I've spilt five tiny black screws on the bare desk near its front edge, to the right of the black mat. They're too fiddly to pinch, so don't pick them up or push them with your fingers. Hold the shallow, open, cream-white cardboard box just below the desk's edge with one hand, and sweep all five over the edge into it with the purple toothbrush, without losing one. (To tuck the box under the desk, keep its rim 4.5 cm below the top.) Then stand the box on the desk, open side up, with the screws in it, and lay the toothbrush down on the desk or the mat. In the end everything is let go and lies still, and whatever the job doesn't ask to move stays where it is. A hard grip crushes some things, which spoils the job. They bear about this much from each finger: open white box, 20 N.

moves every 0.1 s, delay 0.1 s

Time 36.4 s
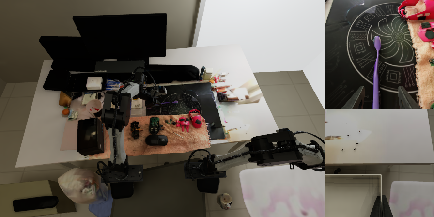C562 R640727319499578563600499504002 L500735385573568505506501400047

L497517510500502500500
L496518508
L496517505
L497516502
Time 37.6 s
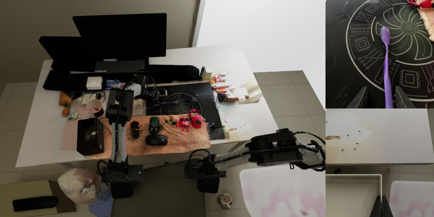C562 R640727319499578563600499504002 L502744389575566504502503400031

L492516493497498503491
L492516493497498503487
L492515493496498504491
L491514494496498504481
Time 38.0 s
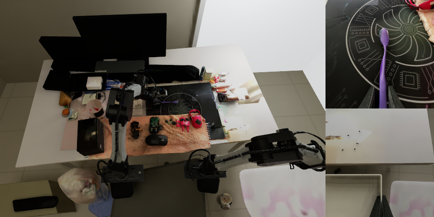C562 R640727319499578563600499504002 L503744389576565504502504400015

L491512494496498504485
L490510494496498505490
L491508493496498505490
L491507494497498504490
L491505494497498504490
L490505494497498505490
L491505494497498504490
L491505494497498504490
L491505494497498505490
L491505494497498504490
L491505494497498504490
L490505494497498504490
L491505494497498504490
L491505494497498505490
L491505494497498504490
L491505494497498504490
L491505494497498504490
L491505494497498504490
L491505494497498504490
L491505494497498504490
L491505494497498504490
L491505494497498504490
L492505494497498504490
L492505494497498504490
L492505494497498504490
L493505494497498504490
L493505494497498504490
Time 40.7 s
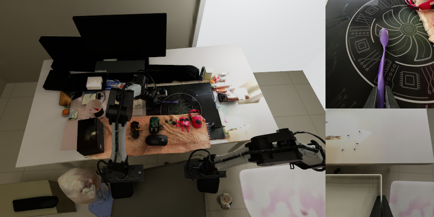C562 R640727319499578563600499504002 L502744389576565504502504400011

L493505496497499504490
L494505496497499504490
L494505496497499504490
R500504500 L494500496497498504490
R500507500 L494495496497498504490
R500516500 L494482496497498504490
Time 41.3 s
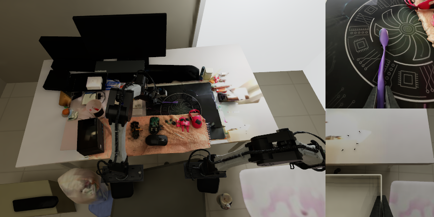C562 R640727319499578563600499504002 L502744389575566504502504400011

R501525500 L495468497497497504490
R502533500 L505455496499497503490
R504538500500501500500 L516443497501496500490
R504544500 L536439493503495498490
